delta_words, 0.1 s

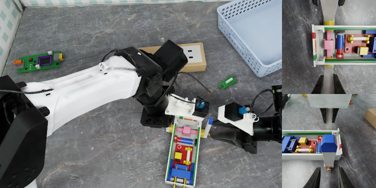R 136 657 237, -85 49 17, 20 -1 98, 30. L 9 641 265, 25 97 -6, -20 -1 -98, 16. Camera 713, -8 88 47, 100 9 0

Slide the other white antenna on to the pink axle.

R right 9 up 6 near 2 tipaway 0 open 2 L right 0 tipaway 0 close 9
